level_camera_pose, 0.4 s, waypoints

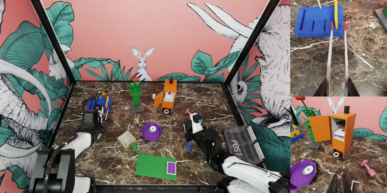R 223 723 432, -37 23 90, 93 0 38, 8. L -234 810 471, 2 73 68, 100 2 -4, 32. Camera 887, 1 77 64, 100 -2 0
R556681358463523590593500538008 L441702368502573568600502496032

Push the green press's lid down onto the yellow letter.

L441702368501574568600501497030
